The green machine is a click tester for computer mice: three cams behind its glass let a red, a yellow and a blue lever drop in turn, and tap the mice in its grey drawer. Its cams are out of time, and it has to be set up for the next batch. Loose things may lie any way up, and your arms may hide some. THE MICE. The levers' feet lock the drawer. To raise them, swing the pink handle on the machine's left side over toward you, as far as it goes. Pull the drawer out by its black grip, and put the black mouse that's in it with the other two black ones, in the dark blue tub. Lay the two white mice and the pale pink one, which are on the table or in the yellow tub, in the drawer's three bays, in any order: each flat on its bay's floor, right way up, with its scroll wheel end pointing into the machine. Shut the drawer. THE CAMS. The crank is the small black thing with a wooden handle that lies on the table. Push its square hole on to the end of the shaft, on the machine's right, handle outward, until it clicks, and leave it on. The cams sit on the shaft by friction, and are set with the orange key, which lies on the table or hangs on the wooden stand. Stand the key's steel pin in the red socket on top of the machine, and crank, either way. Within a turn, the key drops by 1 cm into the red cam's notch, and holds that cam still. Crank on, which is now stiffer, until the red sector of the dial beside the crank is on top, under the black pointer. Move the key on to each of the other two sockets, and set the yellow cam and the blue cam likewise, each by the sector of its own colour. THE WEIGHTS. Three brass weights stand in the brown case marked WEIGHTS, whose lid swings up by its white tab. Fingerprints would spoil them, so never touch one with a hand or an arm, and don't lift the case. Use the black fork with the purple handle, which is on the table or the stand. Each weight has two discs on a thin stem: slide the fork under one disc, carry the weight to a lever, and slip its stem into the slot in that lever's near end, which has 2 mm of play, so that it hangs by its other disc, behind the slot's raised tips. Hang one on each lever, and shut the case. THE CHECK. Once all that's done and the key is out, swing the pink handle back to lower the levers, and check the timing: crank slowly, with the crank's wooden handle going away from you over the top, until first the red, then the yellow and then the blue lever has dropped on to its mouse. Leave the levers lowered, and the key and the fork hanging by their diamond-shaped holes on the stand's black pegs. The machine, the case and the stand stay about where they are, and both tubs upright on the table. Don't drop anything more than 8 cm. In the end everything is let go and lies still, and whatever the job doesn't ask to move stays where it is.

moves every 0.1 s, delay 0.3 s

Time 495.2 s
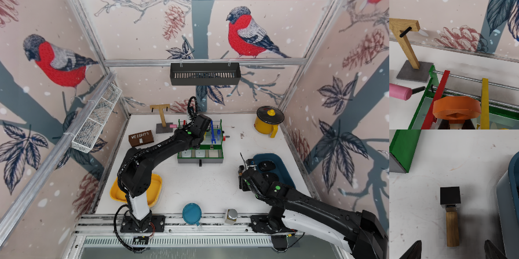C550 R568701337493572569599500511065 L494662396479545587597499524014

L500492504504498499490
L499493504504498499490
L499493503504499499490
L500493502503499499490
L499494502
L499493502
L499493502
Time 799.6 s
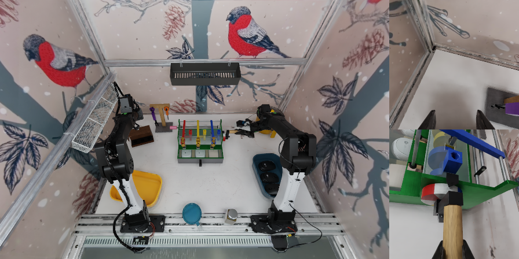C550 R560683398426564522498466594017 L407670419475565572595500532043

L503503493496500498500
L502501495497500498500
L502501495
L502501496
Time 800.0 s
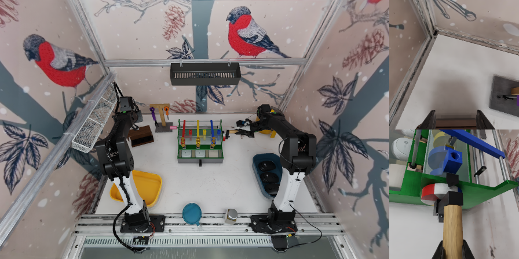C550 R560683398426564522498466594017 L408673417477570567595501532043

L501502496
L501502496
L501502496
L501502496
L501502496
L501502496
L501501497
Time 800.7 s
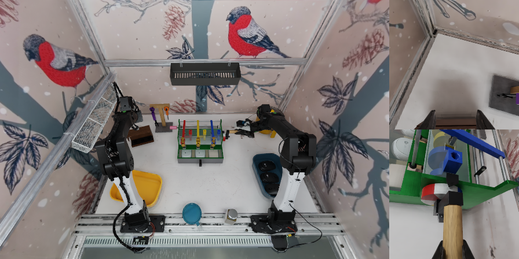C550 R560683398426564522498466594017 L408673416477571567595501532043

L500500498
hold
hold
hold
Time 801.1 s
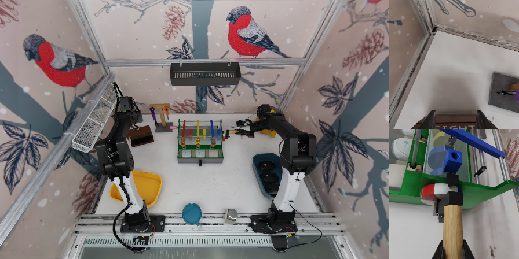C550 R560683398426564522498466594017 L408673416478572566595501531043

hold
L499512500
L498524501
L498535500
L499541499
L501533494500500500500
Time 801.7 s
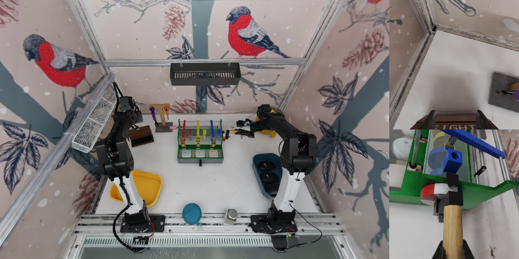C550 R560683398426564522498466594017 L408674416478572566595500532043

L504524488500500500500
L506514481499500499500
L509504475498500499500
L511502470495500498500
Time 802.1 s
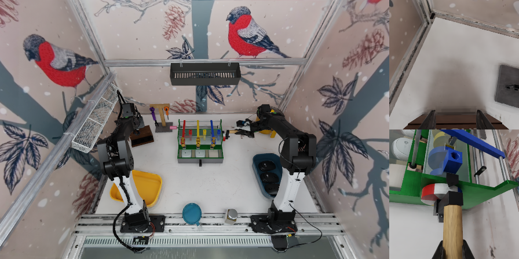C550 R560683398426564522498466594017 L408687413478574563595500532043

L511503469494500498500
L512509470493500497500
L511515472492501497500
L510516476492501498500
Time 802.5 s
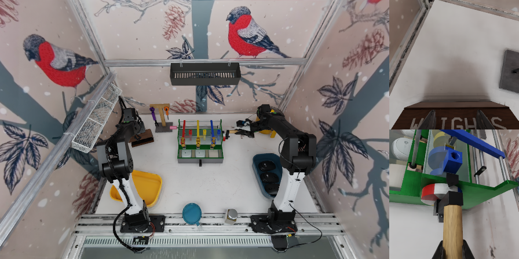C550 R560683398426564522498466594017 L410689407479577560595500533043

L509514481494501498500
L508511484495501499500
L507510486496500499500
L506509487496500499500
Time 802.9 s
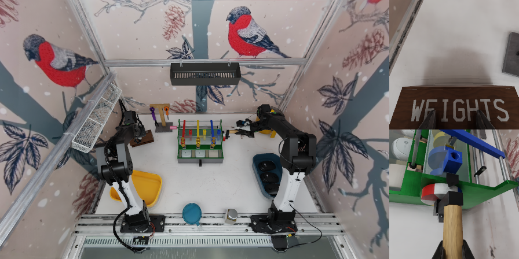C550 R560683398426564522498466594017 L411694401481581555594500533043

L505508489497500499500
L505509489497500499500
L505511489497501499500
L506512490496501499500
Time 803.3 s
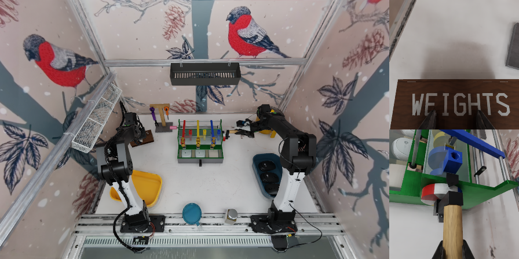C550 R560683398426564522498466594017 L412696400481583553594500533043

L505510492497501499500
L506509492497501499500
L505509492497501499500
L506509492497501499500
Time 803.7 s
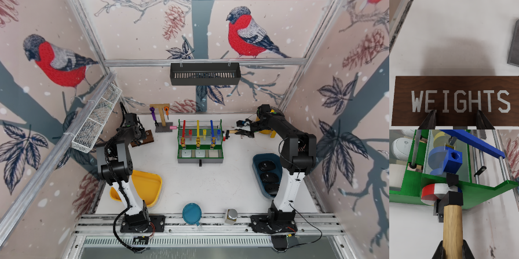C550 R560683398426564522498466594017 L412697399482583552594500533043

L506509492497501499500
L506509492497501499500
L505509492497501499500
L505509492497501499500
L505509492497501499500
L505509492497501499500
L505509492497501499500
L504509491
L504509492
L504509492497501499500
L504509492496501499500
L504509492496501499500
L505496491496501499494
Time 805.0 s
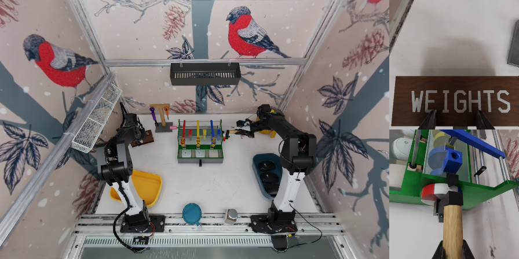C550 R560683398426564522498466594017 L412697399482583553594500533043

L507483491497502499494
L522474488498509499488
L537466487500516499488
L548460488504522500488
L552461488506526501488
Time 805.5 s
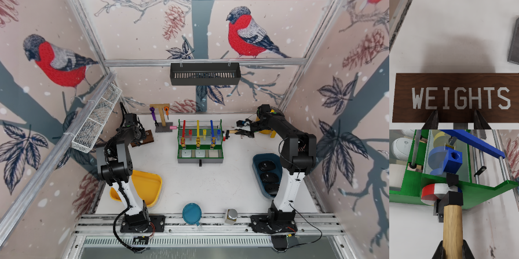C550 R560683398426564522498466594017 L413697397483585550595499532034

L551469487505527501488
L550477486504527501489
L549483489504527501491
L548486489504528501493
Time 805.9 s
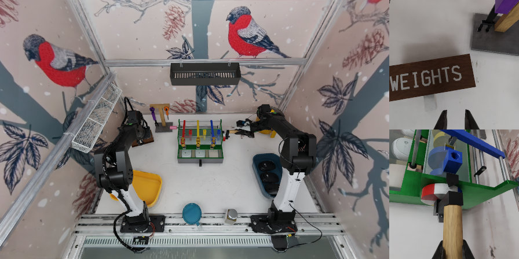C550 R560683398426564522498466594017 L428686394496582557599497511015

L545488492505528501495
L544491494506528501500
L544494495507528501500
L544495497508528501500
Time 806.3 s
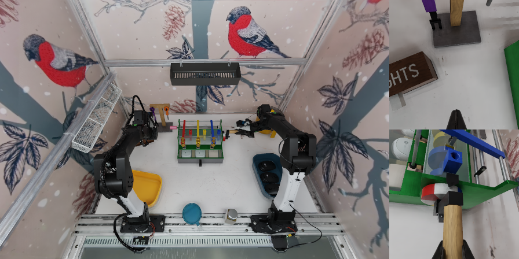C550 R560683398426564522498466594017 L442683392511581558599497486000

L544493501509526500500
L543493503509525500500
L539496506508518500500
L535500509506512500500
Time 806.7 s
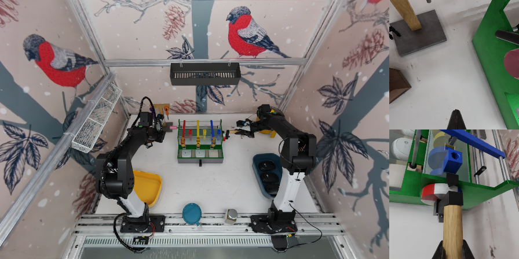C550 R560683398426564522498466594017 L455684390525580555592497462000

L523502509504507500500
L513500508504504500500
L505496507504502500500
L503494507504502500500
